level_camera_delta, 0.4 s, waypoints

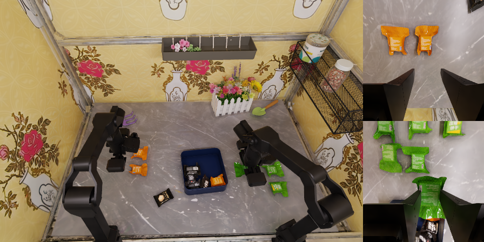R 255 794 391, 6 100 5, 10 4 -99, 28. L -254 773 434, 0 100 0, 3 0 -100, 44. Camera 898, -1 78 63, 100 1 0

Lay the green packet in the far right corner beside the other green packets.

R566559456495507499499 L500500500500500500499
